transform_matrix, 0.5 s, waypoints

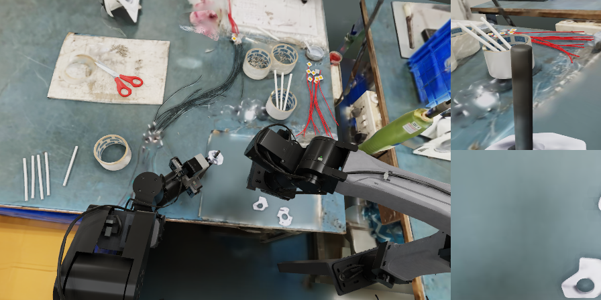R 266 -60 111, 20 8 -98, -46 -87 -17, 56. L 354 44 92, 39 -92 -5, -91 -37 -15, 7. Camera 128 152 744, 35 -22 -91, -26 -96 13
right matrix: 0.865 -0.461 0.198 0.266 -0.484 -0.871 0.084 -0.060 0.134 -0.168 -0.977 0.111; gripper: 0.056
left matrix: -0.121 -0.915 0.385 0.354 -0.108 -0.374 -0.921 0.044 0.987 -0.153 -0.054 0.092; gripper: 0.007

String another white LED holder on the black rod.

right matrix: 0.983 -0.103 0.152 0.234 -0.126 -0.981 0.149 -0.066 0.134 -0.166 -0.977 0.091
left gripper: 0.000
